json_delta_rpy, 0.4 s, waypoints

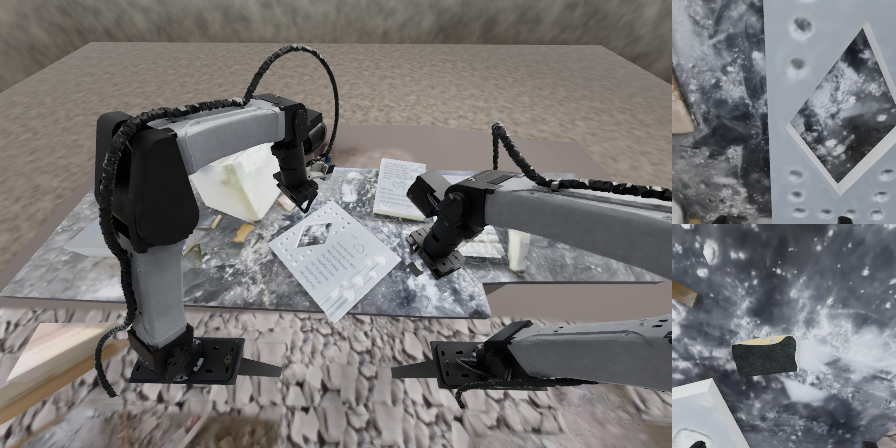R 199 -202 73, 1 0 -100, -89 -45 -1, 67. L 353 105 103, -1 1 -100, -74 -68 0, 48. Camera -30 2 565, 57 1 -82, 2 -100 0

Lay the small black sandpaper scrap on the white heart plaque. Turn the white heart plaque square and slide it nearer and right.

{"right": {"position": {"x": 14.9, "y": -5.1, "z": -51.3}, "rotation": {"roll": -0.4, "pitch": 1.0, "yaw": 0.8}, "grip": 0.71}, "left": {"position": {"x": 4.6, "y": -1.8, "z": -49.3}, "rotation": {"roll": 0.1, "pitch": -0.1, "yaw": -0.4}, "grip": 0.51}}
